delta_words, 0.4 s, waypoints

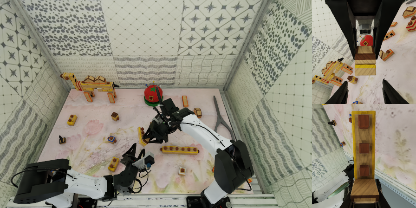R -46 690 351, -76 63 -16, 65 73 -21, 31. L -83 713 315, 22 7 97, 65 74 -20, 52. Camera 869, 0 77 63, 100 0 0

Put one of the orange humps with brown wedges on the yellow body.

R right 0 tipaway 0 close 31 L right 7 down 2 away 27 tipaway 0 close 1
